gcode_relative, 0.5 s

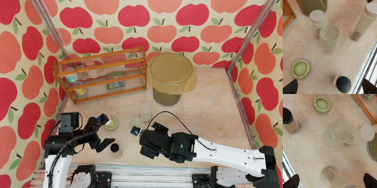R 153 19 214, 51 36 -78, 83 -45 33, 95. L 170 208 225, 43 -61 -67, -83 -56 -2, 95. Camera -97 33 919, 57 3 -82, 2 -100 -2

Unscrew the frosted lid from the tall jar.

T1 G91 G1 X17.9 Y-38.2 Z10.9 A-9.4 B9.3 C6.2 S96.0
T2 G91 G1 X0.0 Y0.0 Z0.0 A0.0 B0.0 C0.0 S96.0
